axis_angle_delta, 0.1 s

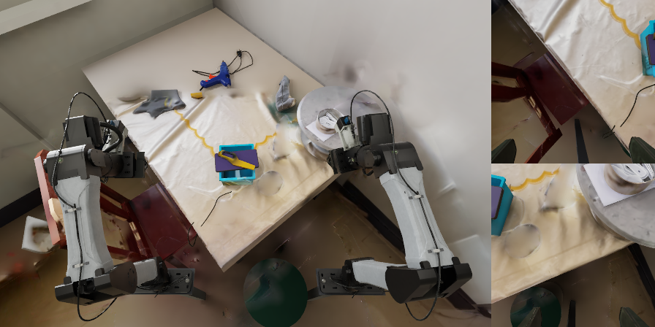R 312 -255 284, 50 15 -85, 28 -96 -1, 61. L 268 357 324, 48 1 -88, 1 -100 0, 92. Camera -100 7 960, 50 2 -86, 0 -100 -3

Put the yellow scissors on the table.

right position: 2.0 5.8 -2.5; rotation: 0.09 -0.18 0.98 7.6; gripper: 6.0
